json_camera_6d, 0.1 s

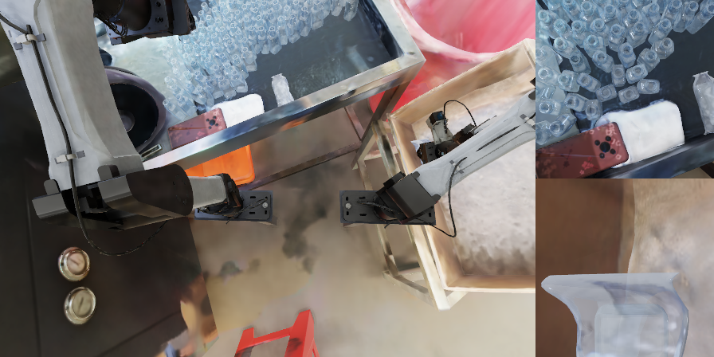R 511 -86 818, 8 -11 99, 97 -21 -11, 55. L -177 -267 452, 18 -27 95, 98 -3 -19, 92. Camera 669, -17 -22 -96
{"right": {"position": [0.511, -0.086, 0.818], "rotation": [-0.223, -0.971, -0.085, 0.971, -0.214, -0.105], "gripper": 0.055}, "left": {"position": [-0.177, -0.267, 0.452], "rotation": [-0.076, -0.962, -0.264, 0.982, -0.025, -0.189], "gripper": 0.092}}

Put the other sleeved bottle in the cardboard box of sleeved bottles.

{"right": {"position": [0.511, -0.086, 0.818], "rotation": [-0.223, -0.971, -0.085, 0.971, -0.214, -0.105], "gripper": 0.055}, "left": {"position": [-0.177, -0.267, 0.452], "rotation": [-0.076, -0.961, -0.265, 0.982, -0.025, -0.189], "gripper": 0.092}}
